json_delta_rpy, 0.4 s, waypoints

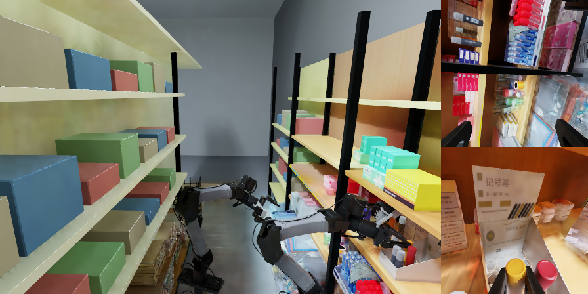R 51 -520 90, -14 -98 -17, -98 12 14, 20. L 224 -53 15, 7 -90 -43, -31 39 -87, 92. Camera -841 -213 574, 91 37 -21, 38 -93 0

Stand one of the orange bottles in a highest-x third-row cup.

{"right": {"position": {"x": -3.5, "y": 0.4, "z": -7.0}, "rotation": {"roll": -3.0, "pitch": -3.6, "yaw": -2.6}, "grip": 0.00}, "left": {"position": {"x": -0.3, "y": -0.1, "z": 0.0}}}
